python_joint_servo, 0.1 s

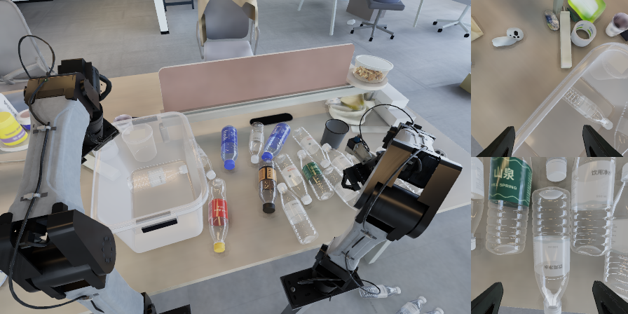R joints -53 90 65 -56 -15 -57, 220 -444 111, 31 4 -95, 10 -99 0, 92. L joints -1 97 111 -79 -22 -42, 375 288 297, 40 37 -84, 72 -69 4, 69. Camera -115 45 719, 65 -18 -74, -26 -97 0
right.servo_j([-0.922, 1.563, 1.133, -0.976, -0.270, -0.998])
right.gripper.move(0.092)
left.servo_j([-0.016, 1.694, 1.936, -1.371, -0.382, -0.740])
left.gripper.move(0.069)

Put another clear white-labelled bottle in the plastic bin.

right.servo_j([-0.930, 1.567, 1.120, -0.962, -0.294, -1.022])
left.servo_j([0.345, 1.514, 1.861, -1.340, 0.014, 0.007])
left.gripper.move(0.070)
